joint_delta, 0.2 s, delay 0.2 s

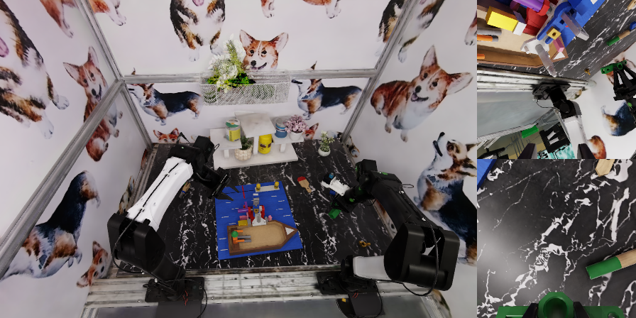R joints -15 75 55 -59 -16 -52, 255 -319 121, 24 22 -94, 65 -76 -1, 21. L joints -21 89 88 -79 43 -64, 236 91 253, -12 -68 -73, 66 -60 45, 31. Camera -145 74 863, 66 -1 -75, -3 -100 -2

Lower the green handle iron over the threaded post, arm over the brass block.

R574413454547380532479 L500500500500500500499
